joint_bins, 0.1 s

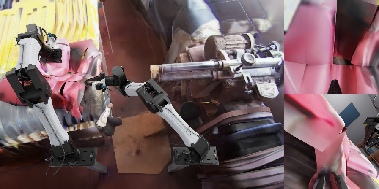R joints 44 163 113 50 -48 -47, 390 260 49, -3 100 -1, 70 3 71, 19. L joints 18 128 118 -65 12 16, 484 411 116, 30 -11 -95, -2 -99 11, 0. Camera -123 -27 887, 46 -1 -89, -1 -100 1

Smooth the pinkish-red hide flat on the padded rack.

128 128 128 128 129 128 0 128 127 129 130 125 128 0
